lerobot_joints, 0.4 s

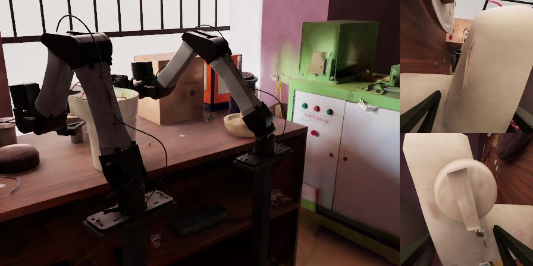R joints 18 127 77 44 -87 86, 392 54 187, -26 97 -1, -3 -1 -100, 91. L joints 13 108 46 52 89 -87, 376 166 186, 25 -97 0, 11 2 99, 91. Camera -697 708 488, 68 -66 -32, -70 -72 0
{"right_j1.pos": 17.9, "right_j2.pos": 127.4, "right_j3.pos": 77.2, "right_j4.pos": 44.4, "right_j5.pos": -86.8, "right_j6.pos": 86.0, "right_grip.pos": 99, "left_j1.pos": 13.2, "left_j2.pos": 108.2, "left_j3.pos": 46.1, "left_j4.pos": 52.2, "left_j5.pos": 88.8, "left_j6.pos": -86.6, "left_grip.pos": 99}

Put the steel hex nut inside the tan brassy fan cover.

{"right_j1.pos": 17.8, "right_j2.pos": 127.4, "right_j3.pos": 77.9, "right_j4.pos": 44.7, "right_j5.pos": -85.9, "right_j6.pos": 84.5, "right_grip.pos": 100, "left_j1.pos": 13.3, "left_j2.pos": 107.8, "left_j3.pos": 46.6, "left_j4.pos": 55.9, "left_j5.pos": 85.9, "left_j6.pos": -84.5, "left_grip.pos": 100}
